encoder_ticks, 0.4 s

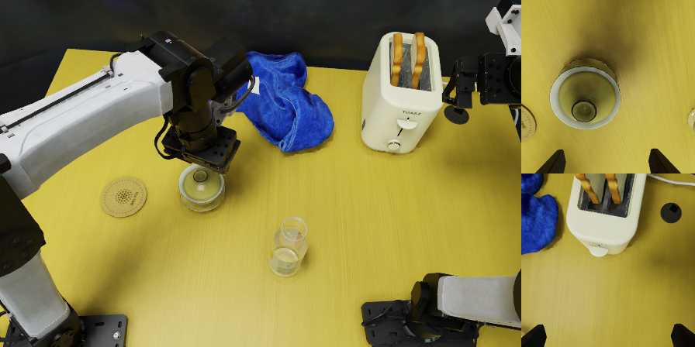R joints -14 77 97 -84 -7 -10, 274 -358 301, 46 1 -89, -3 -100 -3, 95. L joints -44 105 96 -77 0 -18, 259 61 154, 6 -5 -100, -43 -90 2, 64. Camera -83 3 710, 50 -5 -87, -5 -100 3
1893,2921,3149,1097,1973,1930,95,1548,3244,3143,1176,2047,1838,64

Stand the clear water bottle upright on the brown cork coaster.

1893,2921,3149,1097,1973,1930,95,1336,3147,3171,1172,2000,1804,73
